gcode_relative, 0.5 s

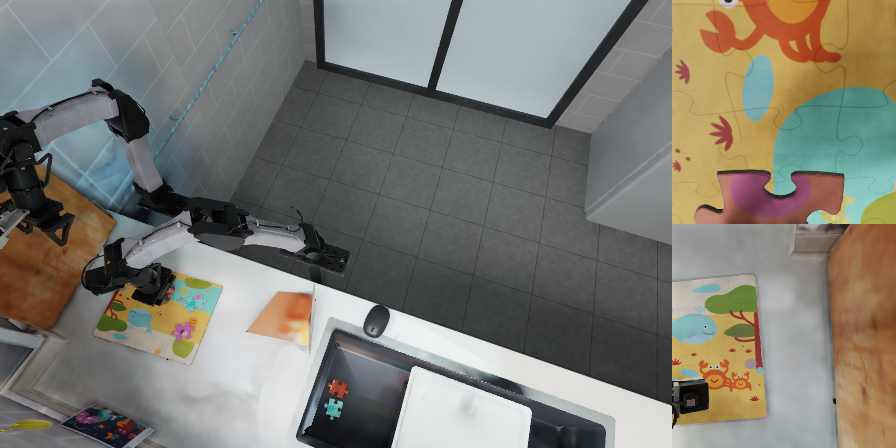R 275 -295 500, 47 1 -88, -1 -100 -2, 92. L 272 -87 248, 2 7 -100, -100 0 -2, 40. Camera 392 458 1323, -41 -15 -90, -34 94 0

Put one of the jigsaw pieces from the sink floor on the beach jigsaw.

T2 G91 G1 X1.9 Y1.4 Z-10.0 A0.1 B-0.3 C-0.1 S36.0
